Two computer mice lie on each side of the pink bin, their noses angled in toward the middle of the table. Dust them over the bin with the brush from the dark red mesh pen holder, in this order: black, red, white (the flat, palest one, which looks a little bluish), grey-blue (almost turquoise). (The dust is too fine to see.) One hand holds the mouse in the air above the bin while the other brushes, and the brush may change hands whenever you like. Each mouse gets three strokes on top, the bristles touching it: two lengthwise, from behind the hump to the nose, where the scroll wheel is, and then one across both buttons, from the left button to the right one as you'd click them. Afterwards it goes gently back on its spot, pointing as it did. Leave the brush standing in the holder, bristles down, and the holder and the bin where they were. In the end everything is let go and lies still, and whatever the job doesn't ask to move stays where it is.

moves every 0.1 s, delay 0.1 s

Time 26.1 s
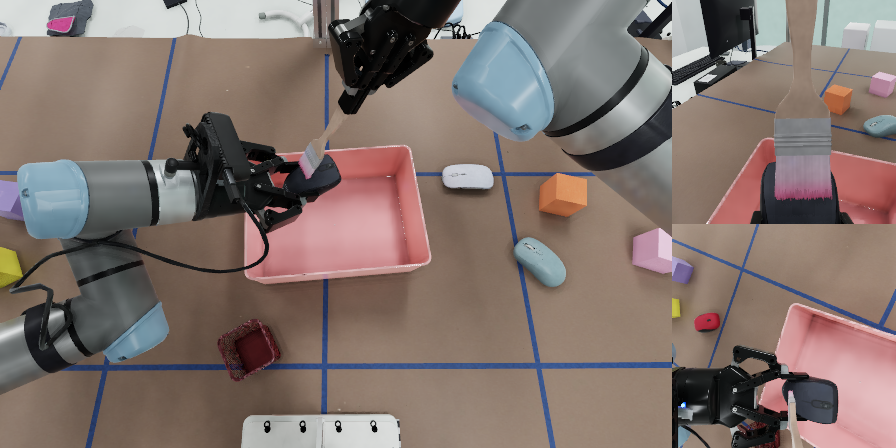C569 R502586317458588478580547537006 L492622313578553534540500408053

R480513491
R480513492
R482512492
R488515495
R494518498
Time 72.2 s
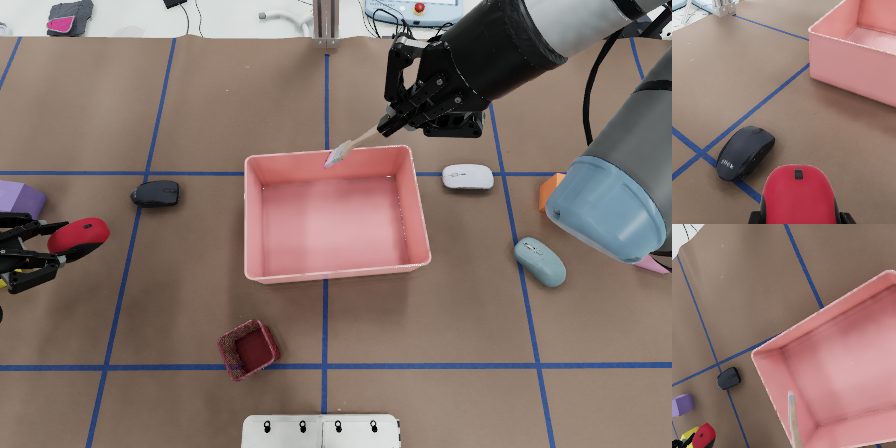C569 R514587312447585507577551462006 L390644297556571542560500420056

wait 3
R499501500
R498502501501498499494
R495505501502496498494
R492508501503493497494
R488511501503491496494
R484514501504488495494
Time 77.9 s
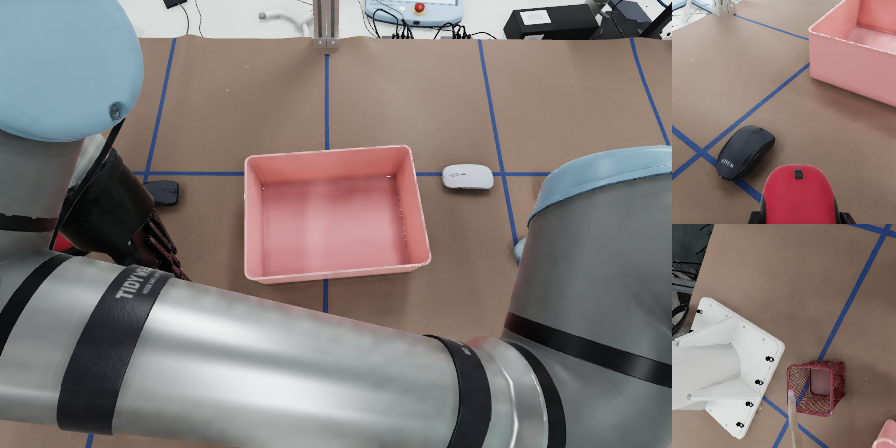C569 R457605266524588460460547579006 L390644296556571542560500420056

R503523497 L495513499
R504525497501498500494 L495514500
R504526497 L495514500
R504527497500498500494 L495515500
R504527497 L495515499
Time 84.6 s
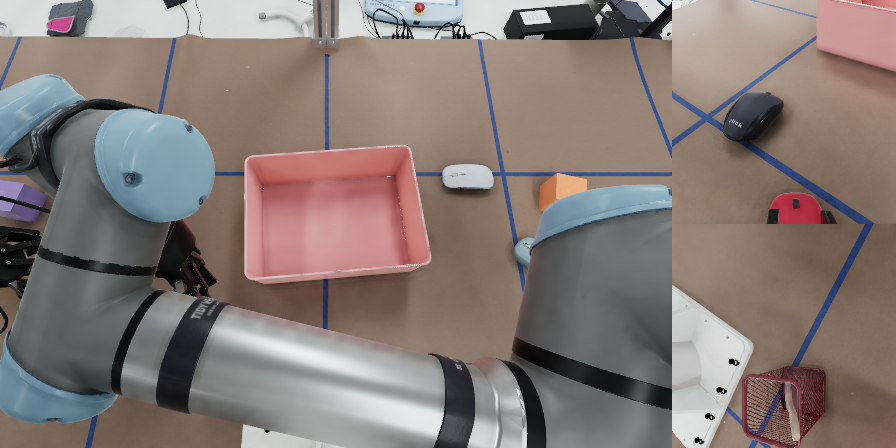C569 R457632266525589461457546578074 L383656295556572542560500420033

R573533567508510504500
R603539587511513506500
R588531573509511505500
R608527579511513506500
R581518557508510504500
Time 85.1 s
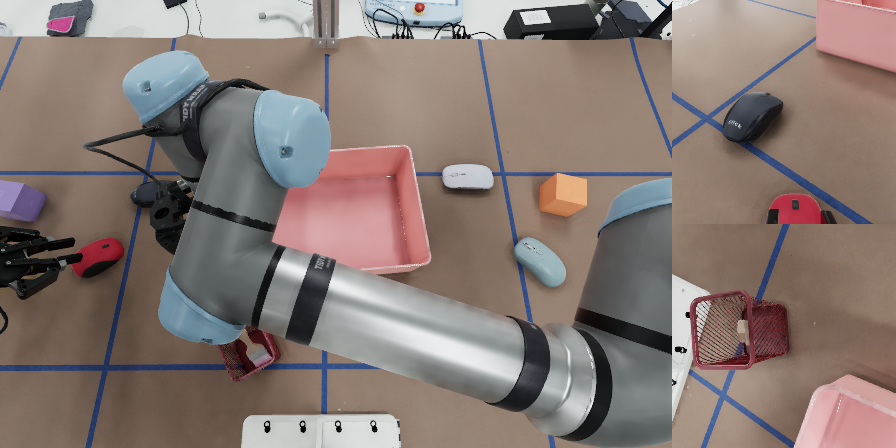C569 R478641285518592466464538585074 L383656295556571542560500420033

R602514563510512505500
R619508565512513506500
R599504552510511505500
R610498551511512505500
R610492543510512505500
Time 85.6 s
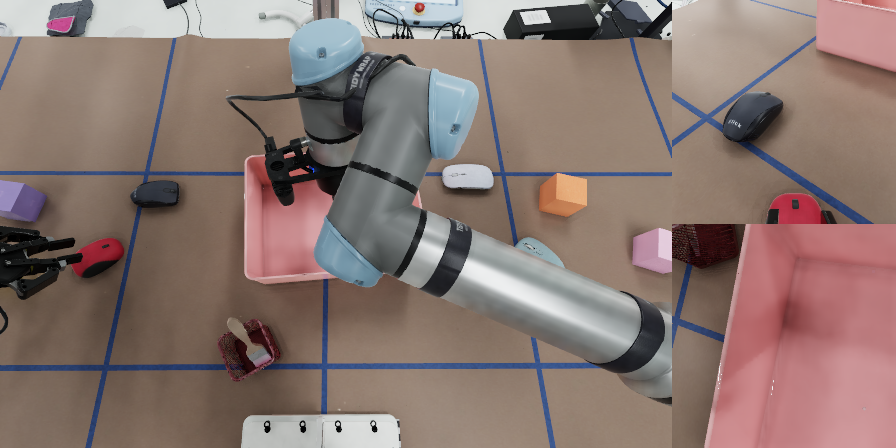C569 R508645303510596475473527592074 L383656295556572542560500420033

R605489537510511505500
R587488528508509504500
R560490518506506503500
R536493510503503502500
R519496505
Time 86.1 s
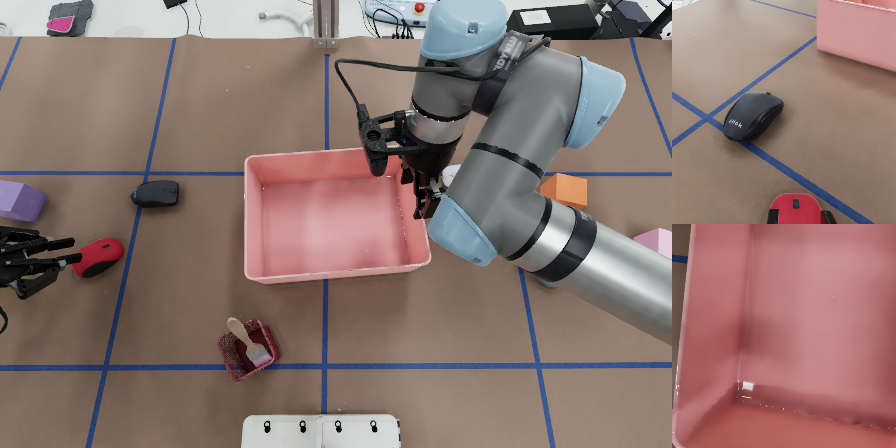C569 R536643313503598483481518597074 L383656295556572542560500420033

R509498503
R504499502
R502500501
hold
hold
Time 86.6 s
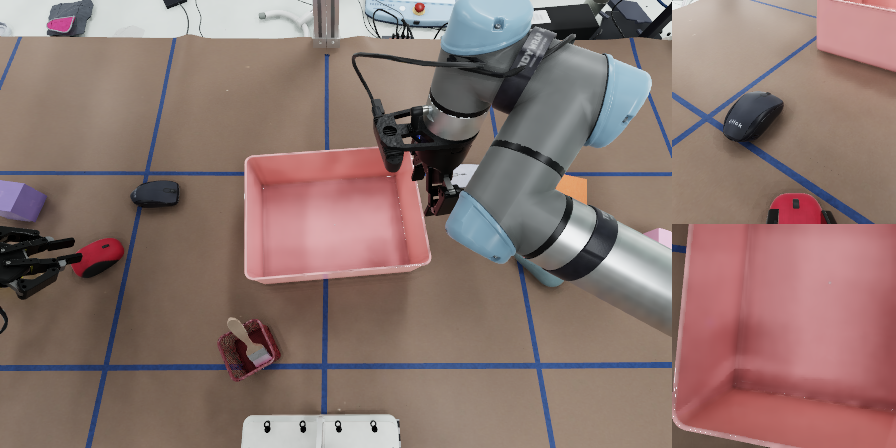C569 R539642314502599483482517597074 L383656295556572542560500420033

R505503505501501500500
R518510517503503501500
R539519533505506502500
R564529549507509503500
R587536560509511504500
R603538564510513505500
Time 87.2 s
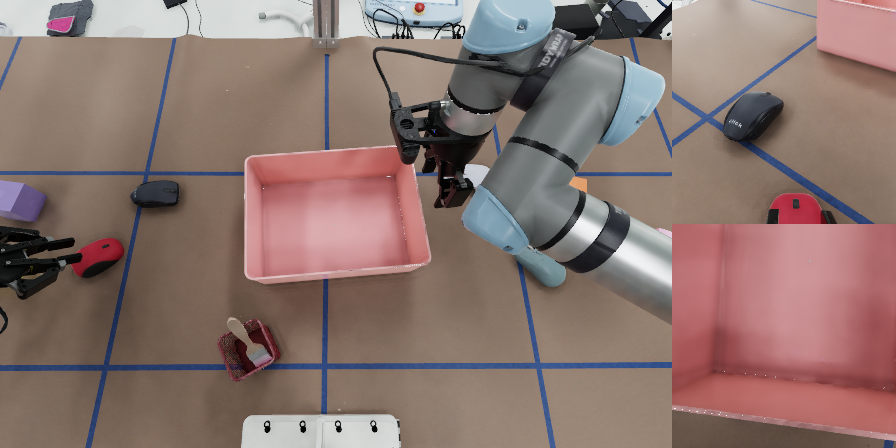C569 R547646321500599487485513598074 L383656295556572542560500420033

R584530550508510504500
R587527545508510504500
R580523536507509504500
R568518528506507503500
R549513519504505502500
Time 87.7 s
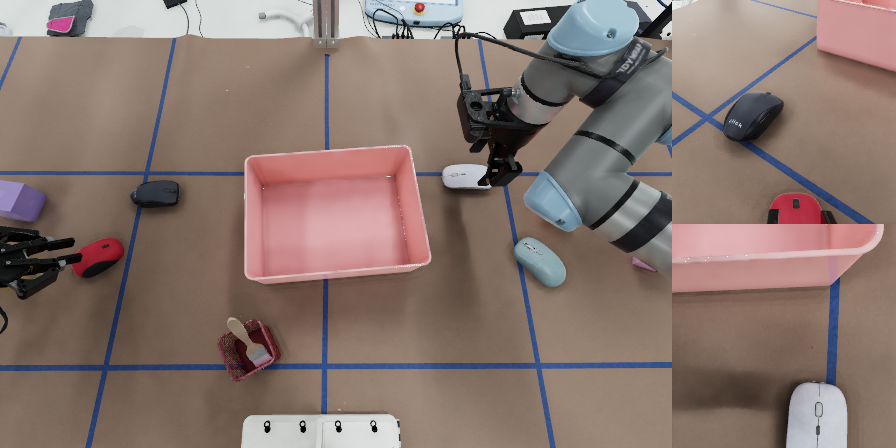C569 R573654336494600497496503600074 L383656295556572542560500420033

R531508511502503501500
R517505506
R509503503
R504502501
R502502500
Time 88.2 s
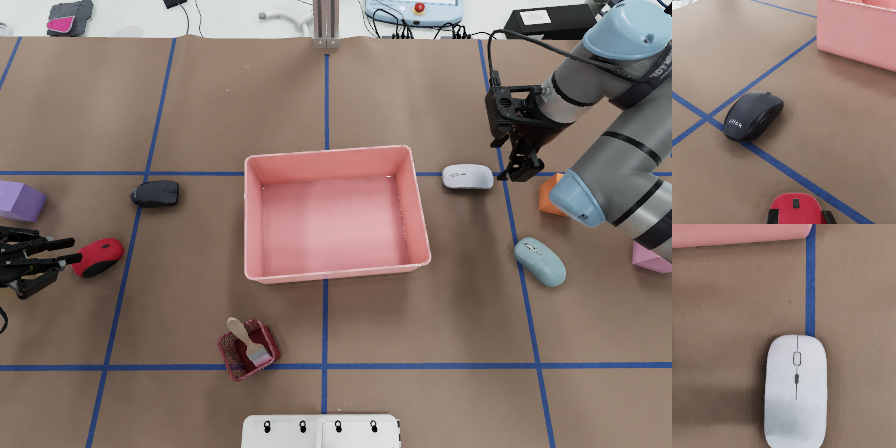C569 R583657340493600499499500600074 L383656295556572542560500420033

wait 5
L503500500
L512501499498501501500
L525502497494503503500
L541502494490505505500
L554500490486507507500
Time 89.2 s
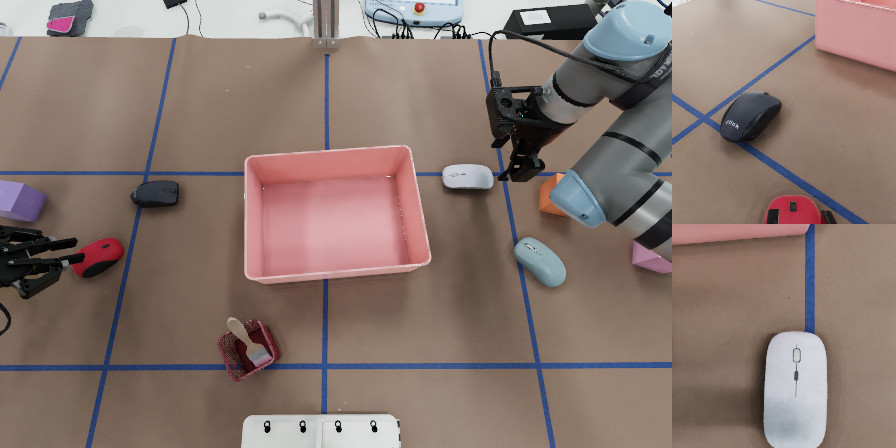C569 R584657340493600499499501600074 L385656295555573540559499419033

L564495487483508509500
L569489482480508510500
L570481477479509510500
L568474473478508509500
L562469471478508508500
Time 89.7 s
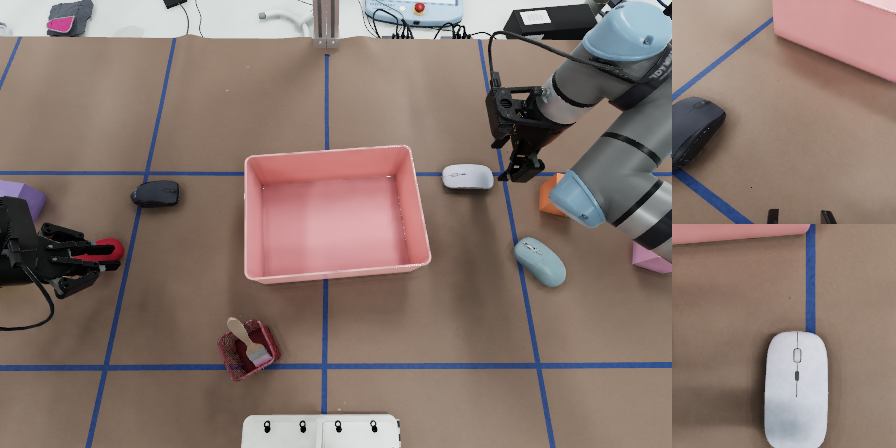C569 R584657340493600499499501600074 L403655290551583522553490416033

L554467470480506507500
L544468473483505506500
L532474479487504504500
L521481486491502503500
L512488492495501501500
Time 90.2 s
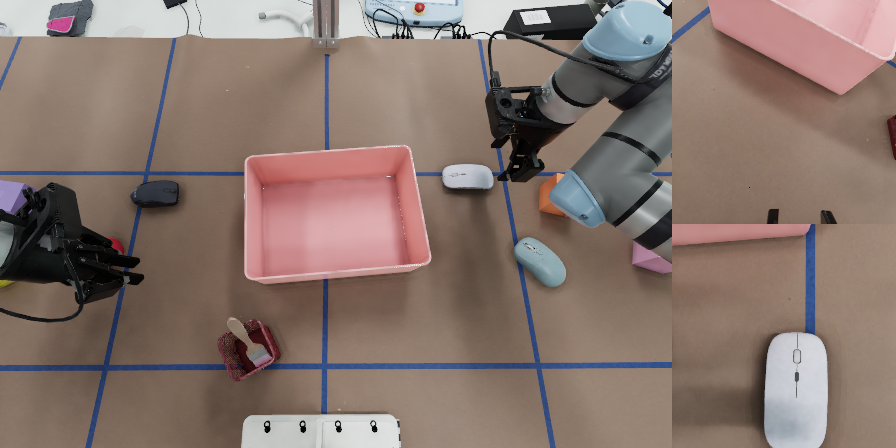C569 R584657340493600499499501600074 L418647282545589502549477416033

L506493496
L503496498
L502498499
L501499500
hold
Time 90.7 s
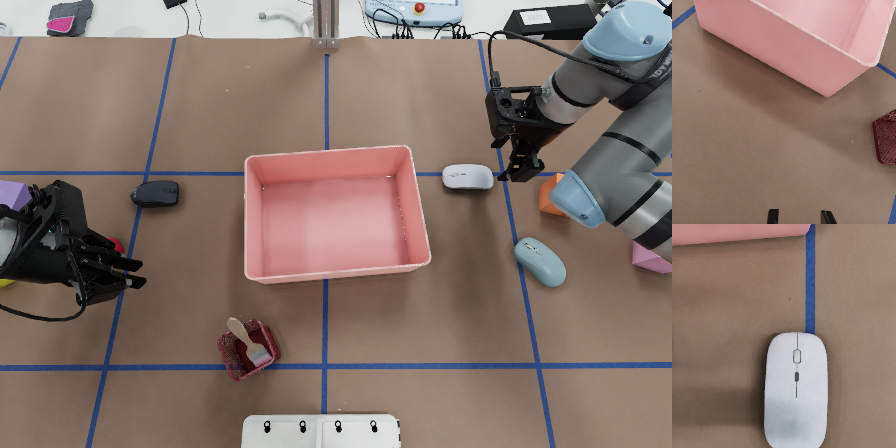C569 R584657340493600499499501600074 L420644281545589499549475416033

L503500500499501501500
L508501499498502502500
L516502497495503503500
L526503494492504505500
L536502491489505506500
L544500488487507508500
L552496483484508508500
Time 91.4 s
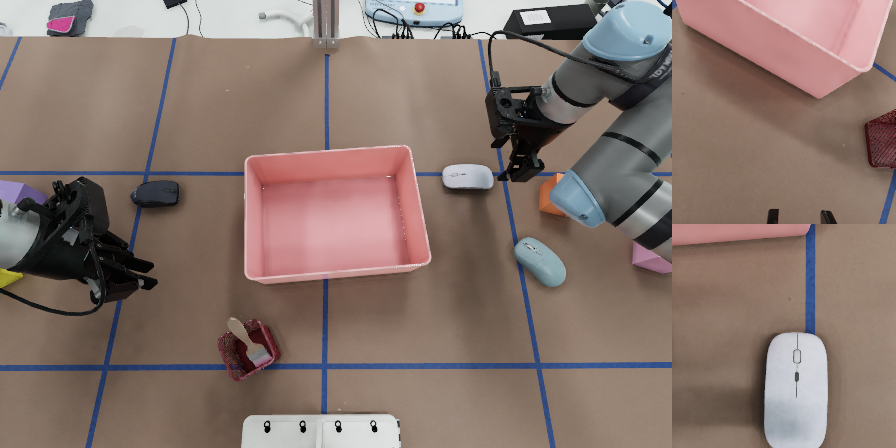C569 R583657340493600499499501600074 L426645280541591492547471417033

L557490480482508509500
L560484477481508508500
L561478474480507508500
L559474473481507507500
L555471473482506506500
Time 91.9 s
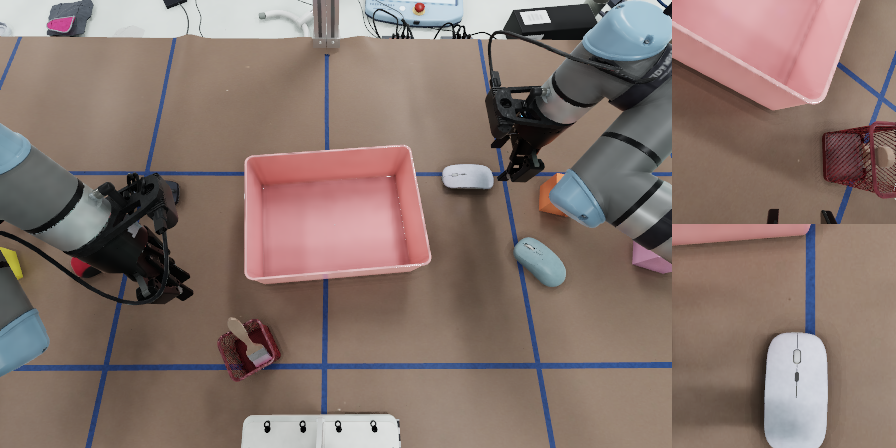C569 R583657340493600499499501600074 L443642274532591473544461419033

L549471475484505505500
L541473478486504504500
L530479483490503502500
L520486488493502501500
L511492493496501501500
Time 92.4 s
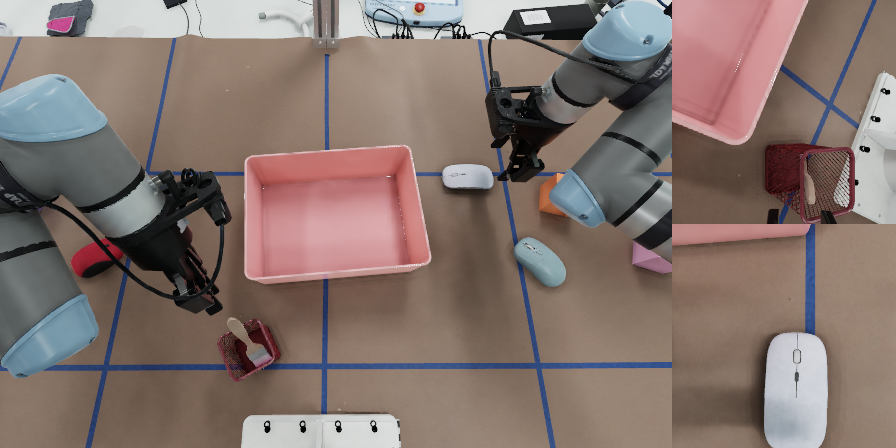C569 R583657340493600499499501600074 L456633268525587457542450424033

L506497496
L503499497
L502500498
L501501498
L501501498
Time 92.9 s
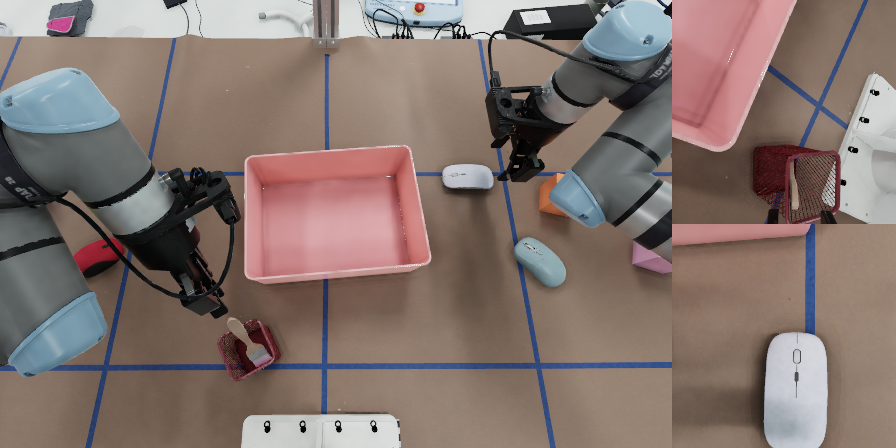C569 R584657340493600499499501600074 L458632267525586455543449425033

hold
hold
hold
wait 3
R497505500500501505500 L500504499
R493510500500501510500 L501508496
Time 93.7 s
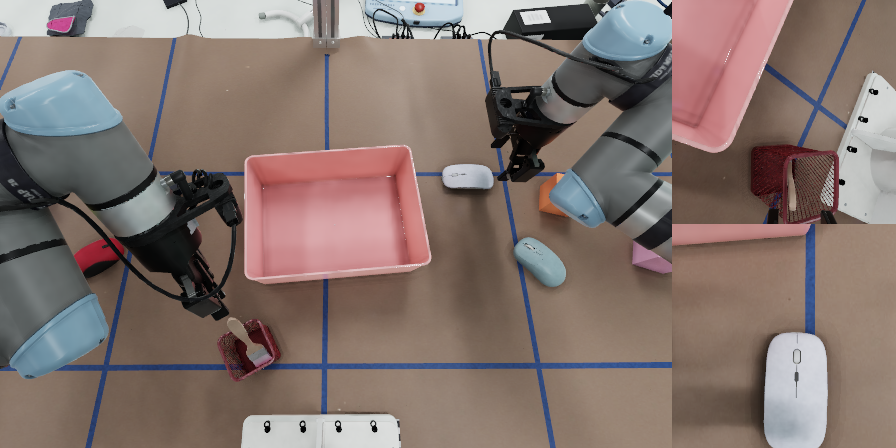C569 R583657340493600499499501600074 L459632266525586455542449425033

R490514499500501515500 L502512494
R488517499500501518500 L502516492
R487519498500501520500 L503517492
R487519498500501521500 L503518491
R487520498500501521500 L503518491
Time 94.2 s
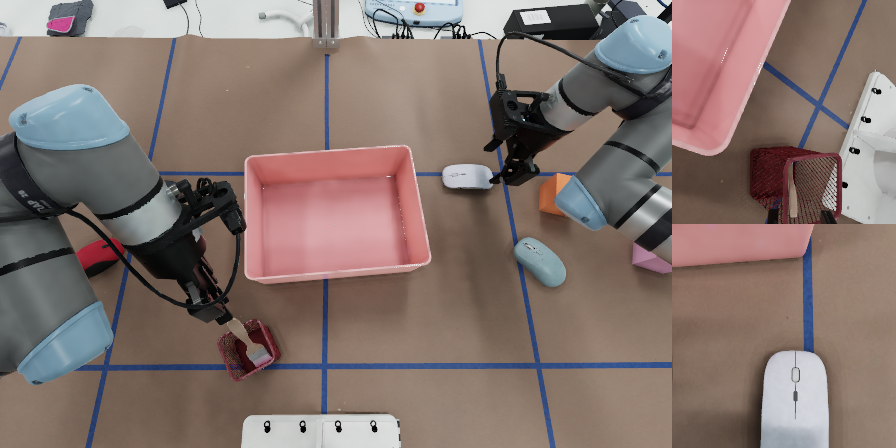C569 R580661340478598500500500600074 L460635264525586455542449425033

R487520498500501521500 L503518491
R486519498500500521500 L503518491
R485519498500500521500 L503518491499499500500
R485520497500500516500 L504518491
R486520497500500512500 L504518490
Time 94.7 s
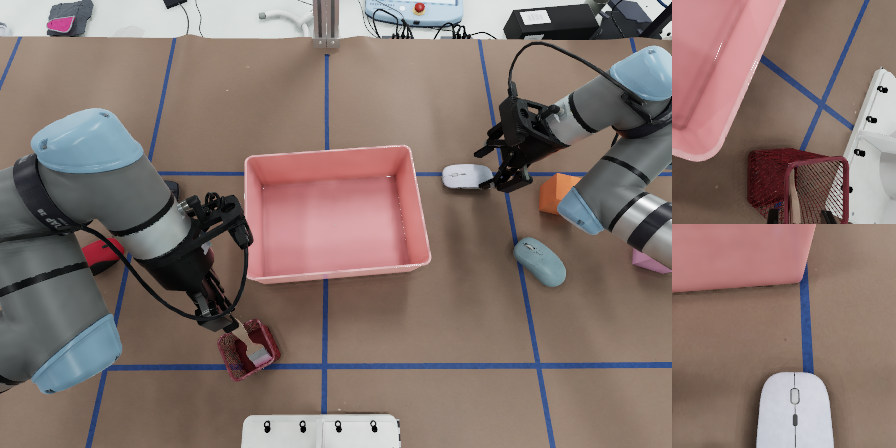C569 R576667340457591501501500600074 L461640262525586455542449425033

R489515497500500507500 L503514493
R492511498500500504500 L501510495
R495506498 L500506497
R497503499 L499503499
R498501499500500501460 L499501500500500500467
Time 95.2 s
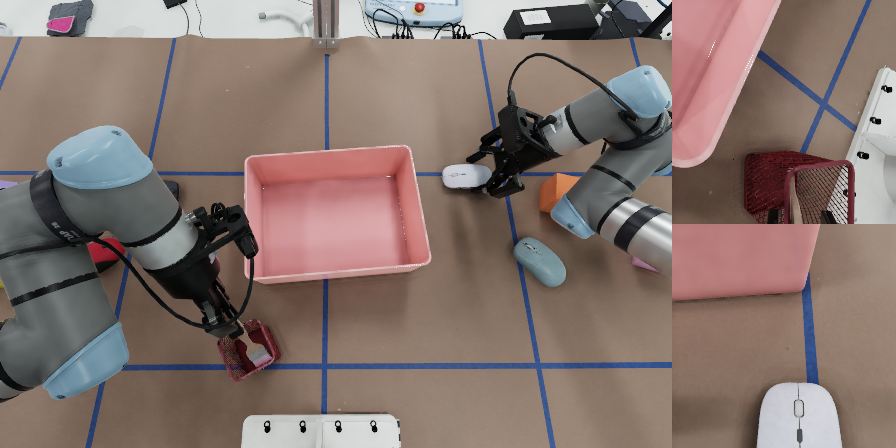C569 R574671339450587501501500600074 L462644260525586455542448426033

R498500499500500500460 L499501500500500500467
R499500499500500500460 L499500500500500500467
hold
R499497499499500500460 L499497501500500500479
R499494499499500500460 L499494501500500500494
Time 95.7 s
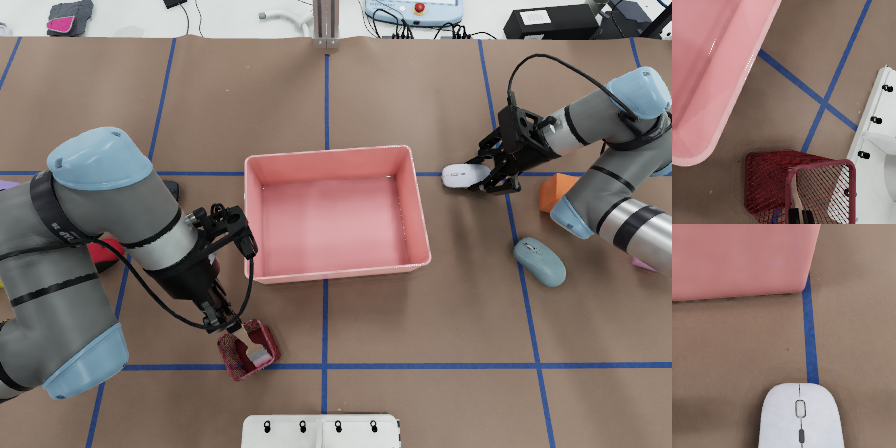C569 R574671339450587501501500600056 L461644260525586455542448426006

R499489499499500500460 L499489502500500500494
R500484499500500500460 L499485503500500500494
R500480500 L499482504
R500478500 L499481504
R499476500 L499480504
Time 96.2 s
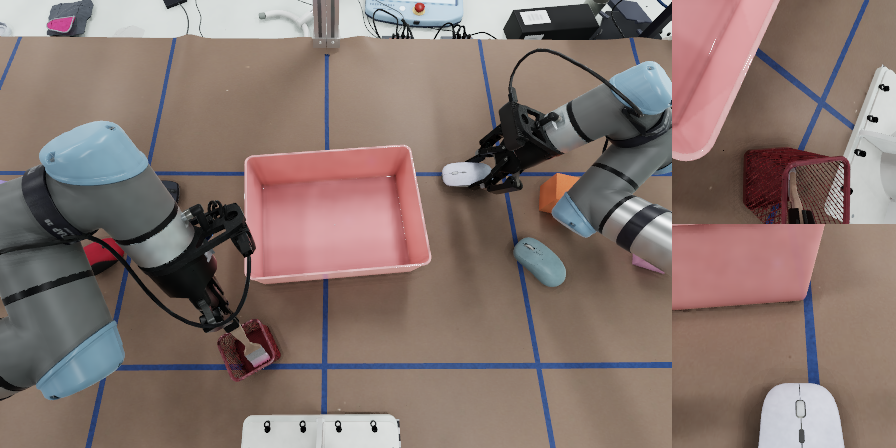C569 R573668339450587500501500600056 L461642260525586455543448426006

R499476500 L499480504
R499476500 L499480504
R498476500 L499480504
R498476499 L500479504
R497476499 L500479504
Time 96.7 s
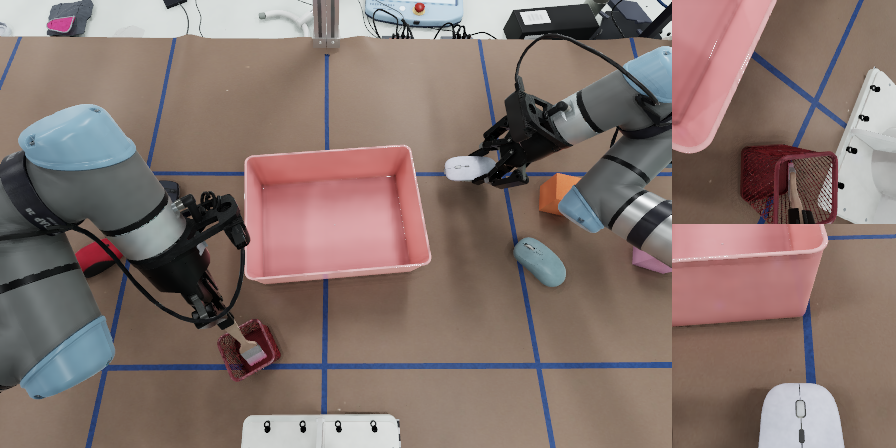C569 R572661339450587501501500600056 L460636261525586455543448426006

R497476499 L500479504
R496476499 L499479505
R496476498 L499479505
R495476498 L499479505
R495476498 L499479504
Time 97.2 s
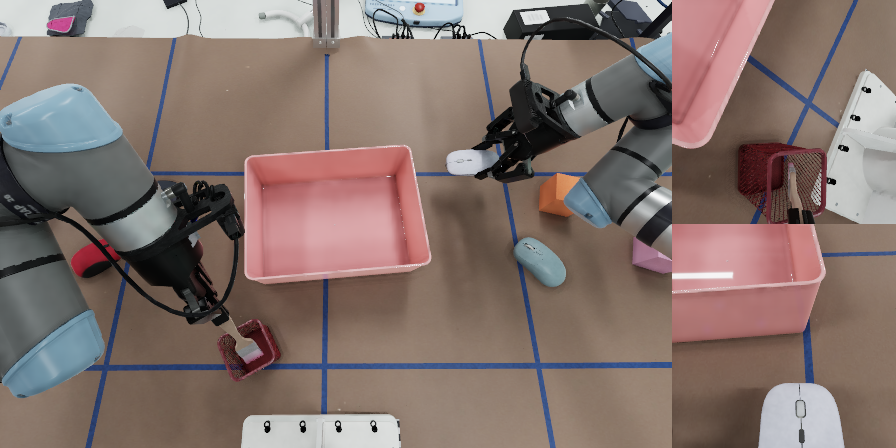C569 R571654338450587501501500600056 L460631262525586455543448426006

R494477498 L500480504
R494477498 L500480504
R494477498 L500480504
R493477497 L499479504
R493477497 L499479504
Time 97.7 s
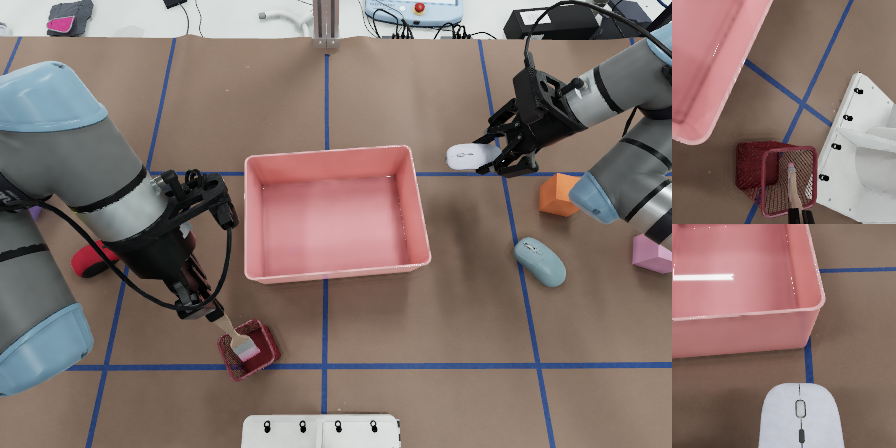C569 R569648337450587501501500600056 L459626263525586455543448426006

R492477497 L499479504
R492478497 L499479504
R492478497 L499479504
R491478497 L499479504
R491478497 L499479504
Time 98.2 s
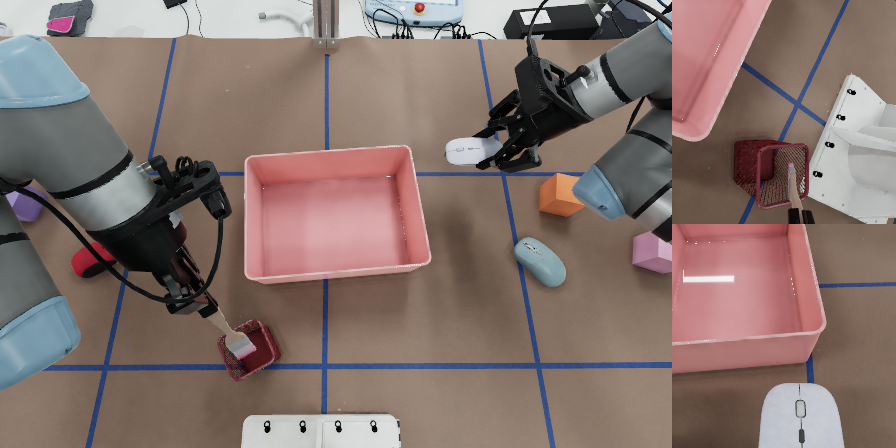C569 R566641336450587501501500600056 L459620264525586454543448426006

R491478497 L500480504
R493483497 L500484504
R496488498 L500488503
R498493499 L501492502
R500496500 L501495501
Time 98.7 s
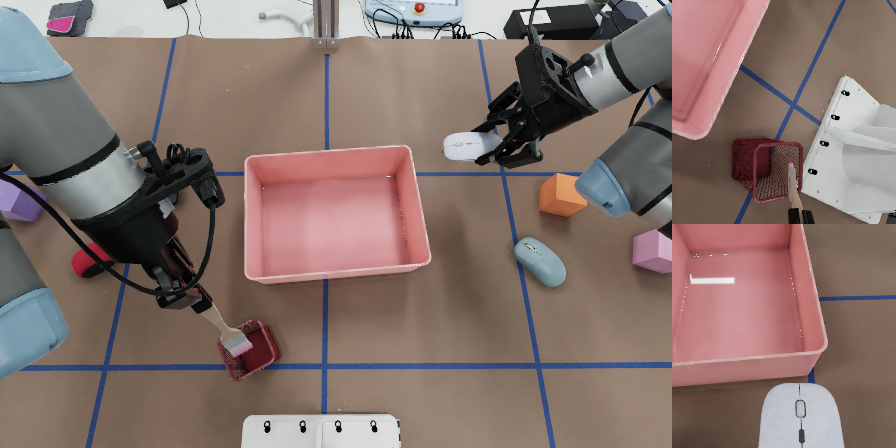C569 R563636335450587501501500600056 L458616265525586454543448426006

R501498500 L501496501
L501497501
L501497501
L501498501
hold
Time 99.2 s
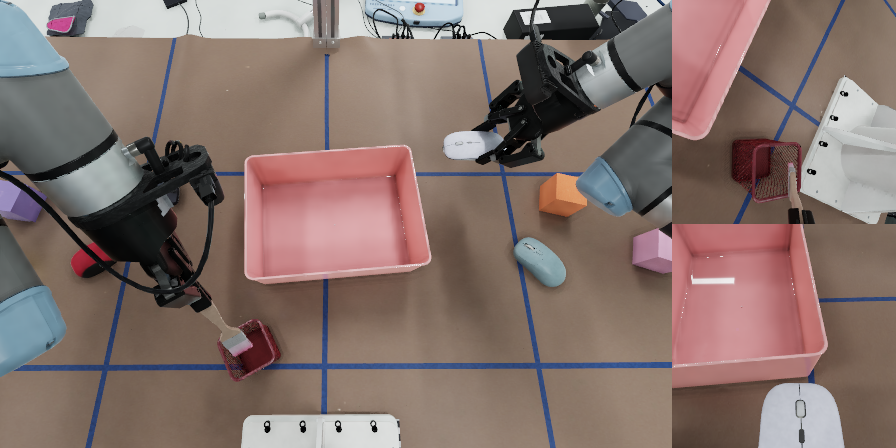C569 R563635335450587501501500600056 L459615265525586455543448426006

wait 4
L504499507500499500494
L518494526500496501494
L537485555500491501494
L558471587501485501494
L576452615501481500494
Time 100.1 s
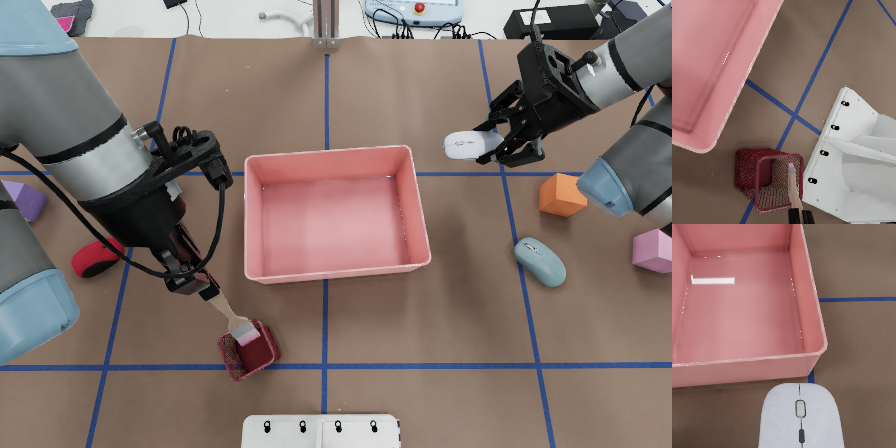C569 R563635335450587501501500600056 L463613271526586456545448427006

L563456597501484500494
L569439607501482500494
L550452578501487500494
L556436588501485500494
L557425590501484499494
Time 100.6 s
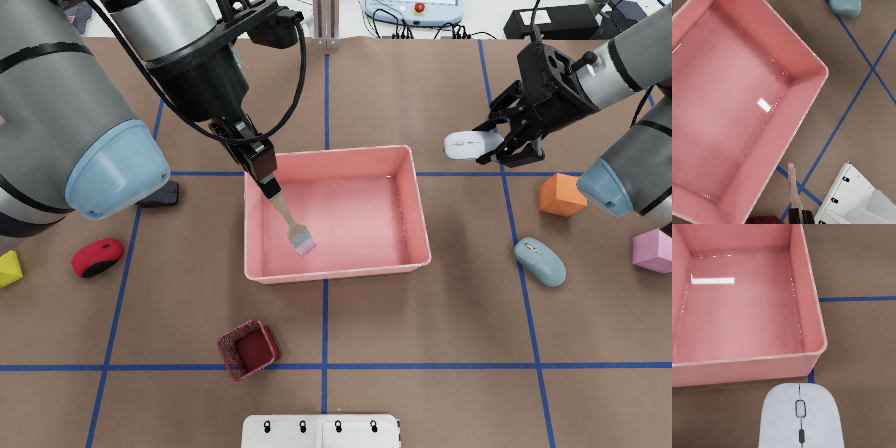C569 R563635335450587501501500600056 L482599300533586462557449435006

L545437572500487499494
L543434568500488499494
L533446552500491499494
L523461536500494500494
L514475523500496500494
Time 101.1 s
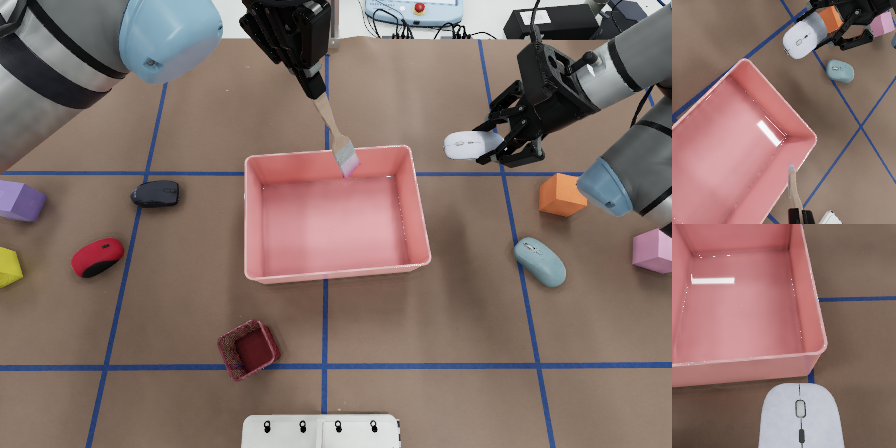C569 R563635335450587501501500600056 L496580322539586467564449443006

L507486512
L503493506
L501497503
L501499502
hold
